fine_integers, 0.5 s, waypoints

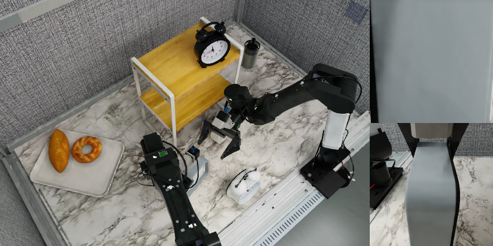R 241 32 150, -24 96 -15, 97 23 -8, 87. L 204 189 148, -1 -29 -96, -97 -22 8, 44. Camera -88 391 1062, 42 -33 -85, -61 -79 0
24073,3217,15038,-11683,-13788,-9100,8652,20366,18942,14763,22728,-17867,2519,4448

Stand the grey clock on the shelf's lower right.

22399,8560,12154,-11654,-13748,-8820,8594,20371,18940,14769,22728,-17868,2522,0
